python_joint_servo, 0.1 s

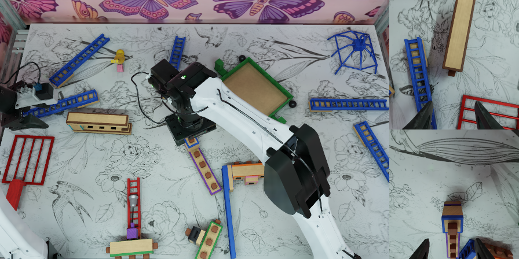R joints 44 134 121 -77 1 18, 330 12 84, 0 0 -100, 44 -90 0, 54. L joints 24 124 102 -77 29 110, 381 384 93, 6 -50 -87, -99 -12 0, 54. Camera 3 2 866, 40 0 -92, 0 -100 0
right.servo_j([0.761, 2.336, 2.111, -1.344, 0.009, 0.310])
right.gripper.move(0.054)
left.servo_j([0.422, 2.169, 1.777, -1.349, 0.502, 1.917])
left.gripper.move(0.054)

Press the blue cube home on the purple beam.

right.gripper.move(0.055)
left.servo_j([0.421, 2.169, 1.778, -1.352, 0.501, 1.923])
left.gripper.move(0.055)
